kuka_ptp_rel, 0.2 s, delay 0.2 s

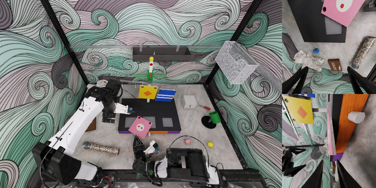R joints 84 126 46 64 70 106, 196 86 69, 97 24 -9, -9 -1 -100, 36. L joints -20 87 87 -76 -8 76, 299 218 213, 29 4 -96, -96 9 -28, 96. Camera -55 59 792, 65 0 -76, 0 -100 0

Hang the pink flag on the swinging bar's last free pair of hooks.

R: PTP_REL {A1 -1.17, A2 0.39, A3 -0.12, A4 1.24, A5 -1.14, A6 -0.76}
R: GRIP(34.9)
L: GRIP(97.0)
